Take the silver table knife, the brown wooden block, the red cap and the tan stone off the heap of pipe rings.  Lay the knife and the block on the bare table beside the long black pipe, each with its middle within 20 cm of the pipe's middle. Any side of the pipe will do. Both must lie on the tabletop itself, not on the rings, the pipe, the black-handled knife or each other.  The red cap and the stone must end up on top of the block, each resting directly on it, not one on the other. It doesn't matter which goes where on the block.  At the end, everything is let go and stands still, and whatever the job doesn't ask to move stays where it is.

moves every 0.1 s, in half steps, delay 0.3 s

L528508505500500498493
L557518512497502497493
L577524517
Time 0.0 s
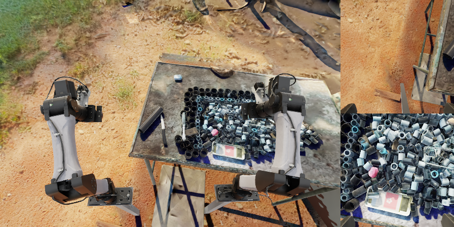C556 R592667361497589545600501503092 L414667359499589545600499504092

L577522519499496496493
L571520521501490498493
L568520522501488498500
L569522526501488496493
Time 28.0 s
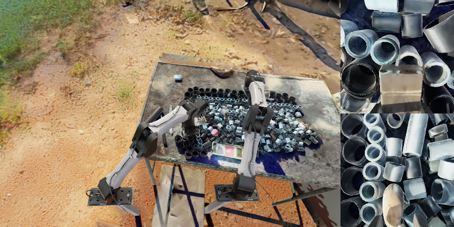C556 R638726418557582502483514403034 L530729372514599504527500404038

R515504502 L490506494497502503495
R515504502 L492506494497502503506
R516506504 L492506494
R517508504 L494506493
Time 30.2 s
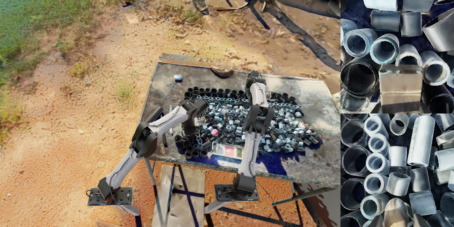C556 R642729418559581502482516403034 L530729371514599504527500404037

L497504495
L495504495
R498502500500500502495 L497476497501500498500
R498502500500500502495 L497452497505500495500
R498502500499500502492 L497434497506500492500
R498502499499500502492 L500420500510498489500
R500502498499500502492 L511420510512498484500
R498502492496500501492 L517410516517498479500
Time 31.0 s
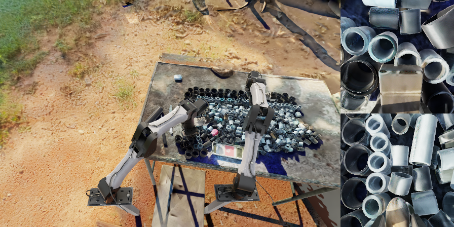C556 R642729419558581503482517403028 L529729370512599503526500404037

R498502492496500501495 L522402521521498476500
R498502492496500501495 L526396522522500474500
R498502492496500501506 L529394524522500474500
R498502492 L529400525522500474500
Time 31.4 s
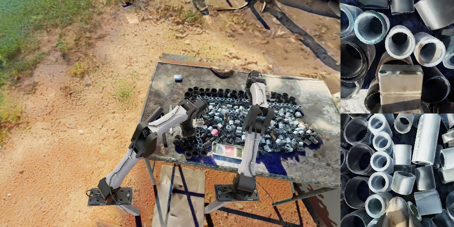C556 R642729420558581504482518403024 L526728368508600499526497404037

R498502492 L529402525522498474500
R499502494 L532396527524498471500
R499502494 L534392528524498471500
R499502494 L534396528524498471500
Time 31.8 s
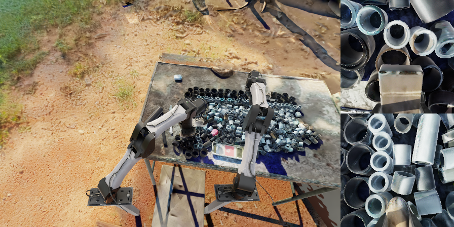C556 R642729420558581504482518403024 L525725367508600499526497404037

R499502494 L535402530524498471500
R499502496 L535408530524498471500
R499502496 L535410530524498471500
R499502496 L535410530524498471500
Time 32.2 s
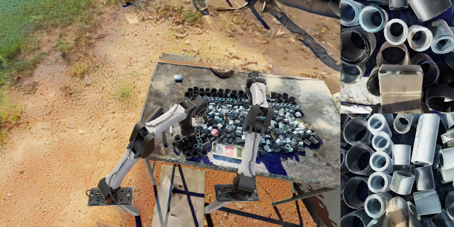C556 R642729419558581504482517403024 L524723367509600500526498403037

L534412528524498471500
L534420528522498474500
L529442525517498479500
L524470521511500487500
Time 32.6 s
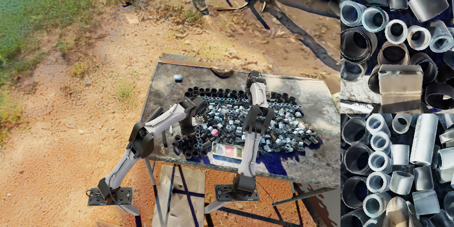C556 R642729419558582503482517403024 L525720367510599501526499403037

L516494514506500492500
L508506508
L505510503
L500512500
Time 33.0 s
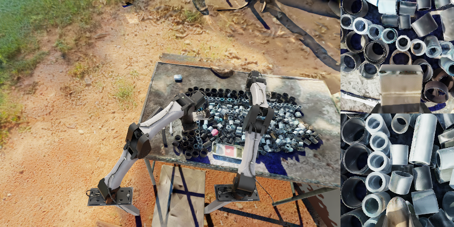C556 R642729419558582503482516403024 L528711369520598509526504404037

L497512497
L495512497
L495512497
L497510497
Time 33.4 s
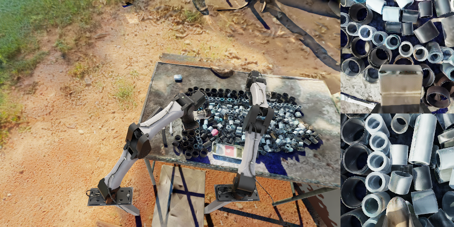C556 R642729419558582503482516403024 L529710371522597511526505404037

L498508499
L498508499
L498508499
L498506499
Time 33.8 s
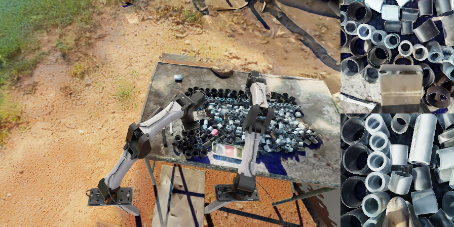C556 R642729419558582503482516403024 L529711370521597511526505404037

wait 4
R500470502508500498500 L500496500500510500500
R501442504514500497500 L498492500502522501500
R501416506519500495500 L498488499504530501500
R502388508523500494500 L474486494503540503500
R502360510529500493500 L450484490501546506500
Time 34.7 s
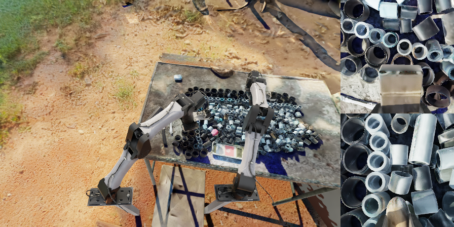C556 R642729419558582503482516403024 L529712370521597509525504403037

R505362511529502491500 L421484481500546508500
R507366513530502490500 L410472480503542505500
R508376514530502488500 L414460481506540499500
R507388513526502489500 L424460485509544496500
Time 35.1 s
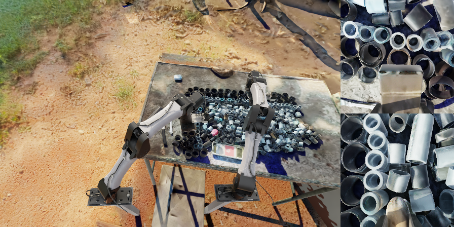C556 R641728418557582503482516403024 L524714369518598504508503400037

R507398511524502490500 L426470484508546498500
R507404511524502490500 L423480483504550501500
R509406510522502490500 L421484481503552503500
R508420508520502491500 L418484480503552503500
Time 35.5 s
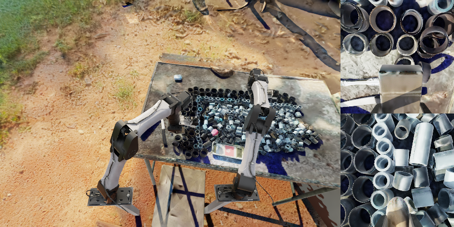C556 R641723419557582505482519403024 L509712365515599500491502400037

R508446506514502492500 L416482478503552503500
R505474505509502496500 L415484474503554505500
R505496505 L412486473501554506500
R502510501 L419508473502554508500
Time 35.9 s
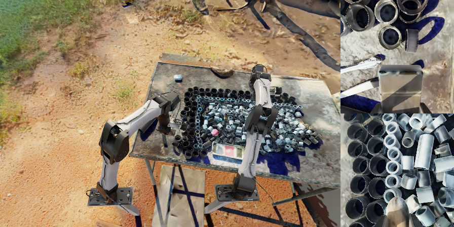C556 R641713419559580511482526405024 L496712363513599497470501404037

R502510501 L424530476500552508500
R500510502 L435540480502546508500
R500506502 L456554491503536505500
R500506502 L475556500507526504500
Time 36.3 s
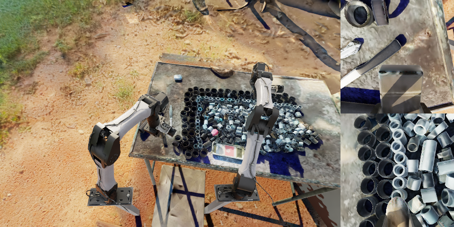C556 R642710420560579513483529406024 L484713360510599494450500413037

R500506502 L487554505509520502500
R500506502 L492544508507514502500
R500506502 L492538510507512502500
R500506502 L494536508505510503500
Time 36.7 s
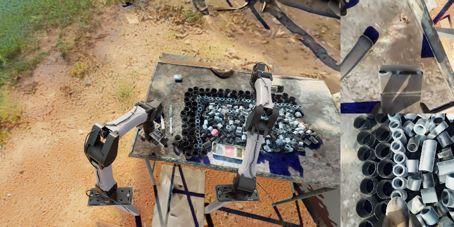C556 R642711420560579513483529406024 L477723356506599491438497422037

R500506502 L490536502501508506500
R500506502 L488534501500506506500
R500504502 L488532501498506509500
R500504502 L487534497496506509500
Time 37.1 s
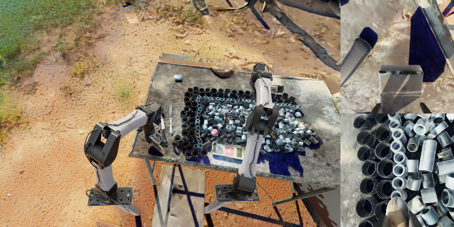C556 R642711420560579513483529406024 L478729357508599494434501425037

R500506500 L486536495494504510500
R500510498 L483538492494504510500
R500510498 L483534492494504510500
R500510498 L483528492494504510500
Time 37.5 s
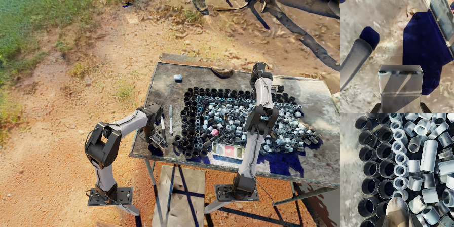C556 R642710420560578514483530406024 L478731358509599496433503425037

R500510498 L486522493494504510500
R500508498 L484520494494504510500
R500504498 L483518492494504510500
L483518490494504510500
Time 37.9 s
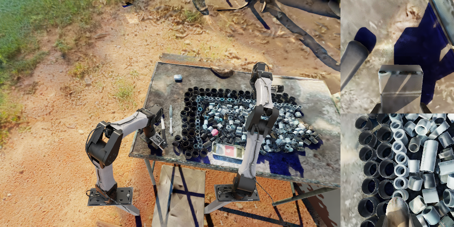C556 R642710420560579514483530406024 L478733358509599496433503426037

L483518490494502510500
L485516489494502510500
L488510493496502507500
L492504494497502505500
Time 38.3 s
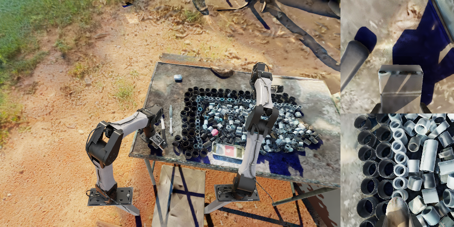C556 R642711420560579513482529406024 L478734358509600496433503426037

L494500493
L496498493
L496498493
L496498493
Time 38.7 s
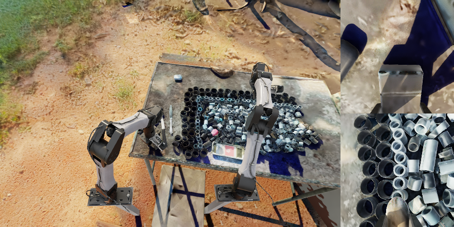C556 R642711420560579513482529406024 L477736358506600495432500427037

L499498494
L500500498
hold
hold
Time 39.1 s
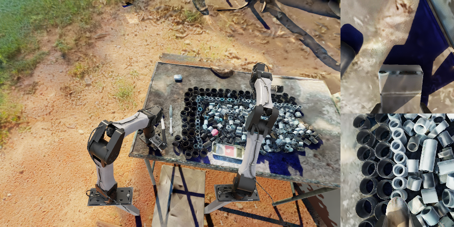C556 R642711420560579513482529406024 L476736358505600494432499427037

hold
L500500500500500500516
L502500500500500500516
L500500500500500500510
L500498500
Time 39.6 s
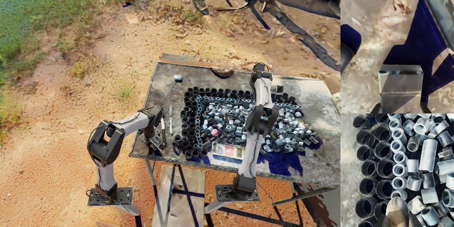C556 R642711420560579513482529406024 L476736357505600494432499427039

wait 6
R498490499500488500500 L503470505503496497500
R495480495502478501500 L506440507507492494500
R493460496507468502500 L509416512512490491500
R469418500519468501500 L501394510511480493500
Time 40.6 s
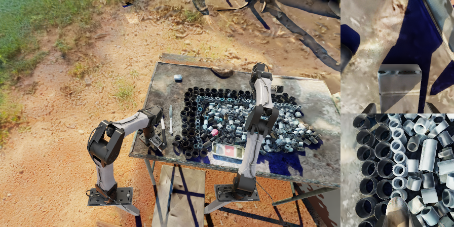C556 R642712420560579513482528406024 L476736357504600493432498427051

R446390506529468499500 L490382502507470496500
R428392502528472497500 L480388493502464500500
R412416502524472498500 L457410478502464500500
R402438503521474501500 L438426467506466500500
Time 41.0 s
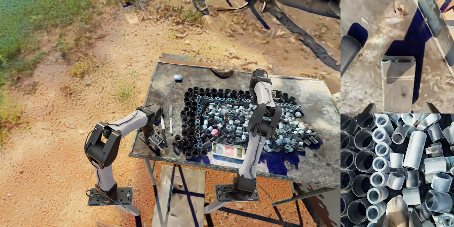C556 R640717414556582512490521403024 L476728357505600494434499425051

R402454498517476502500 L428436463510468499500
R406454495517478502500 L421450458512470499500
R405450491519480501500 L421460458512470499500
R407446491519482503500 L422468462512472499500
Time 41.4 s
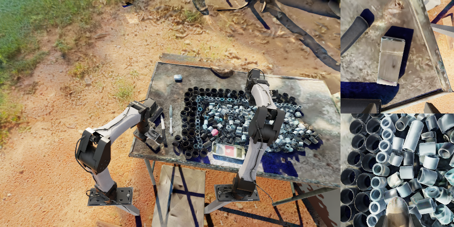C556 R628711410555581521500526403024 L470716355506600497446500416051

R406444489521482503500 L423468464512472499500
R408448487522484505500 L423470464514472498500
R409452484520484505500 L425472464515474500500
R409454484520486505500 L424472462515474500500
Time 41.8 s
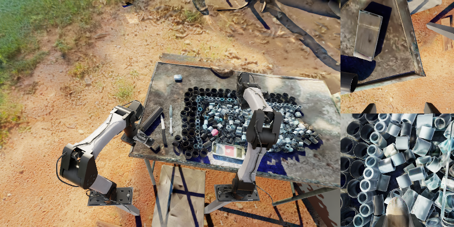C556 R614711406552581527510525404024 L457710348506600502458504409051

R407454485520486505500 L425472464515476500500
R409456482519486503500 L425474464513476501500
R410456480519486503500 L424476462513478501500
R412456479519486503500 L424476460513480501500
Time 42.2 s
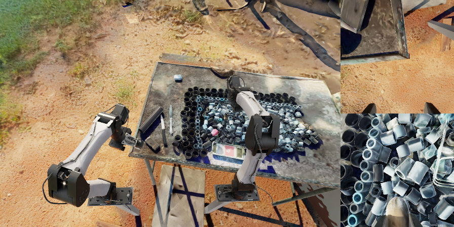C556 R600710402548581533518528405024 L444706342506600508472509405051

R418456478517488504500 L425478459513482501500
R418456478517488504500 L430476460513484501500
R417458476517490504500 L432478460514486498500
R418462472515490502500 L436478461514488498500
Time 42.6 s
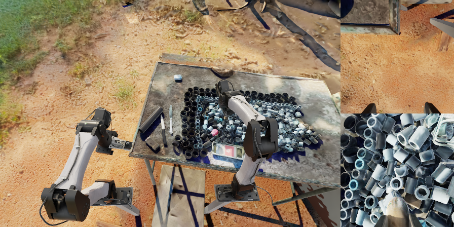C556 R586710397544581538526530408024 L431703336504599514487514402051

R418462470515490502500 L464486474512498497500
R419464467513488503500 L493492489508508498500
R423464464513488503500 L511494503507512496500
R423464464511490503500 L512496505507508496500
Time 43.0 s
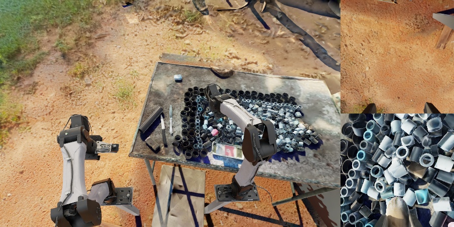C556 R571709394540580545532533411024 L417699330499598519502519402051

R422464462511490503500 L510494508507504496500
R424466462509490504500 L508494508508504498500
R422466462509490504500 L508496506508502498500
R423466464509490502500 L505496505508502498500
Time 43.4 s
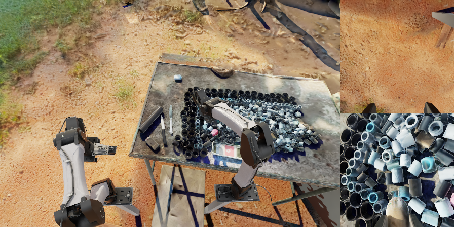C556 R557709390535579550539537415024 L416699328500598519499519402051

R423466466509490502500 L501496506
R420466469509488502500 L500500506
R420472471507488502500 L498500507
R420480471506488500500 L497500505
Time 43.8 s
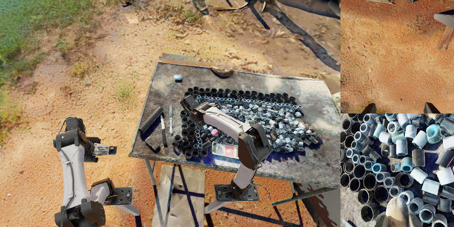C556 R544708384530578554545539419024 L418698328502598521498521402051

R420482471504490499500 L495500505
R418482470504490499500 L497500505
R420480471504488499500 L497500505
R422480469506488499500
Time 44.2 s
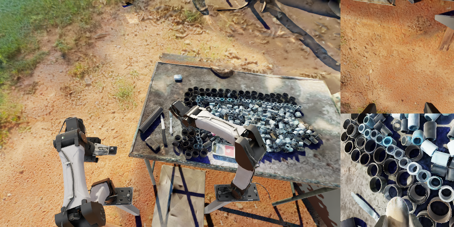C556 R530707379524577559550542424024 L418698328503598521498522402051

R423480466506488499500
R422480469506488499500
R421482467504488499500
R421482467504488499500
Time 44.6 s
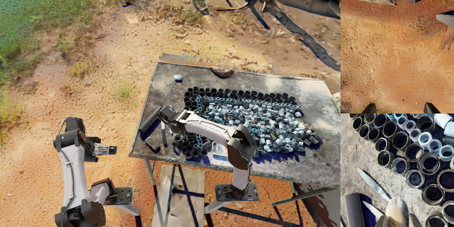C556 R516707374519577561555543429024 L418698329502597522498522403051

R424482468504488499500
R423484466504488499500
R423484464503486497500
R423484466505486497500
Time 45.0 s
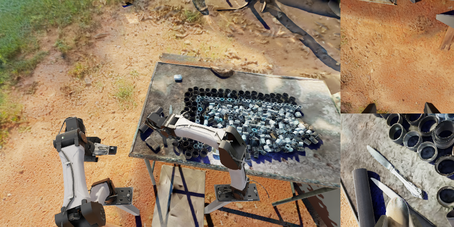C556 R502707370513576564560545434024 L418698329502597522498522403051

R423492466505486497500
R424498468505484497500
R428504469503486497500
R443518478503484497500
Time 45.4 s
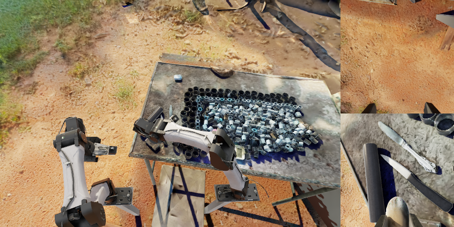C556 R488707365507575566564547439024 L418698329502597522498522403051

R457524486505486497500
R467528494505486497500
R475522498505488497500
R479524497503488497500
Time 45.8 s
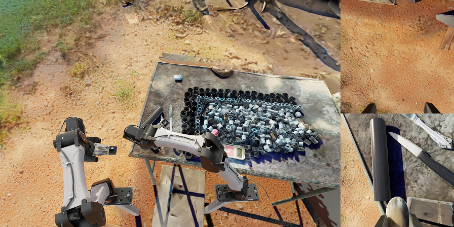C556 R477711361503574567568548444024 L418698329502597522498522403051

R483522496503488497500
R483522496503488497500
R483520496503488497500
R483516498504490499500
